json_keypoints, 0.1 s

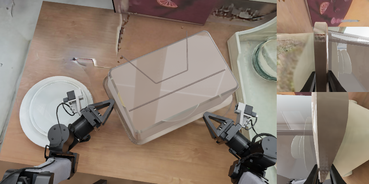R 345 -169 128, 59 80 -7, -3 -6 -100, 22. L 341 137 126, 77 -64 -8, 5 -6 100, 22. Camera 193 26 896, 25 4 -97, 14 -99 0
{"right": {"points": [273.8, -265.2, 135.3, 345.5, -167.6, 148.2, 344.2, -170.0, 106.8]}, "left": {"points": [249.2, 213.0, 134.8, 342.5, 135.5, 146.6, 340.4, 138.0, 104.6]}}

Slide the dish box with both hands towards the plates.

{"right": {"points": [320.2, -277.0, 135.7, 408.6, -195.3, 137.6, 407.9, -196.5, 117.7]}, "left": {"points": [248.2, 188.8, 135.9, 351.8, 127.5, 138.3, 350.6, 128.0, 118.3]}}
